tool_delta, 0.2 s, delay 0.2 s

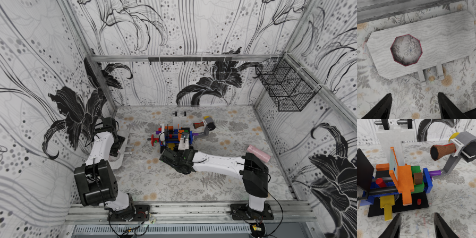R 30 727 416, 12 52 84, 99 -1 -14, 47. L -357 770 424, -19 96 20, 25 -15 96, 62. Camera 895, 0 77 64, 100 1 0

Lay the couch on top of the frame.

R499500500500500500499 L512445529522502479501
